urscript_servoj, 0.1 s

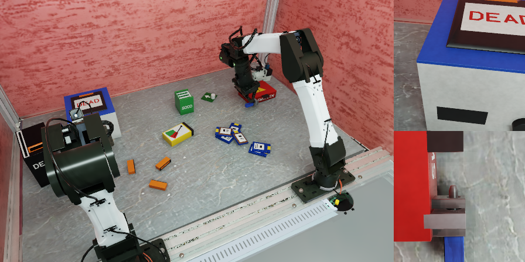R joints 8 128 106 -71 18 96, 424 -298 61, 0 -31 -95, -100 -4 2, 34. L joints 2 85 21 47 -2 -1, 392 326 123, 96 7 -28, 8 -100 1, 94. Camera -322 261 701, 68 -30 -67, -41 -91 -1
servoj([0.1403, 2.2278, 1.8577, -1.2458, 0.3082, 1.6790]) # right
rq_move(162) # right
servoj([0.0368, 1.4819, 0.3744, 0.8270, -0.0419, -0.0204]) # left
rq_move(0) # left

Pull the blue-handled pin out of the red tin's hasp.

servoj([0.1319, 2.2374, 1.8069, -1.1642, 0.3037, 1.6706]) # right
